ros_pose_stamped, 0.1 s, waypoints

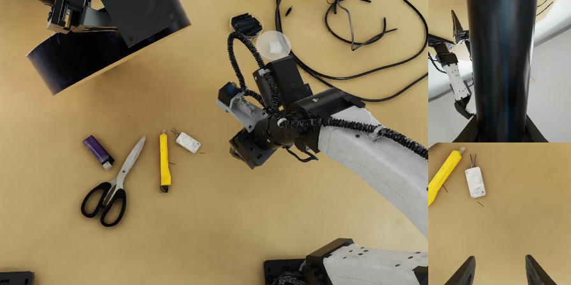R 254 -175 94, 21 24 -95, 69 -72 -3, 54. L 306 18 383, -2 -90 -43, 86 -23 46, 40. Camera -8 -16 712, 39 -15 -91, -5 -99 14
right_pose: {position: {x: 0.2541, y: -0.1752, z: 0.0940}, orientation: {x: -0.917, y: -0.366, z: -0.144, w: 0.074}}
right_gripper: {position: 0.0544}
left_pose: {position: {x: 0.3060, y: 0.0183, z: 0.3825}, orientation: {x: 0.736, y: 0.413, z: -0.270, w: 0.463}}
left_gripper: {position: 0.0399}

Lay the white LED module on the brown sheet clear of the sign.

right_pose: {position: {x: 0.2716, y: -0.1432, z: 0.0816}, orientation: {x: -0.910, y: -0.379, z: -0.156, w: 0.066}}
right_gripper: {position: 0.0535}
left_pose: {position: {x: 0.3080, y: 0.0215, z: 0.3797}, orientation: {x: 0.736, y: 0.423, z: -0.262, w: 0.459}}
left_gripper: {position: 0.0000}
